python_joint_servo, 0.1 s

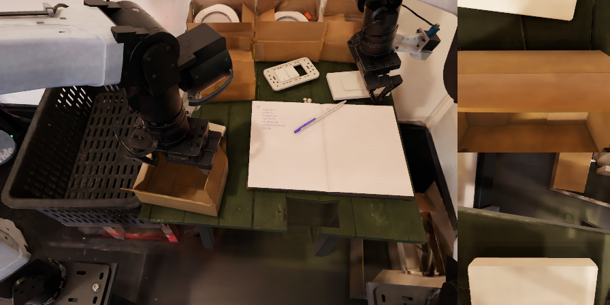R joints 11 136 114 -70 12 92, 452 -257 27, 2 -20 -98, -99 -16 1, 95. L joints -46 92 68 -66 2 -39, 189 105 88, -3 -2 -100, -13 -99 2, 88. Camera -65 -11 550, 52 7 -85, 8 -100 -4
right.servo_j([0.195, 2.367, 1.993, -1.216, 0.207, 1.601])
right.gripper.move(0.095)
left.servo_j([-0.803, 1.611, 1.179, -1.143, 0.036, -0.674])
left.gripper.move(0.088)

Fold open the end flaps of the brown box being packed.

right.servo_j([0.194, 2.367, 1.991, -1.215, 0.207, 1.600])
left.servo_j([-0.728, 1.542, 1.117, -1.156, 0.001, -0.627])
left.gripper.move(0.095)
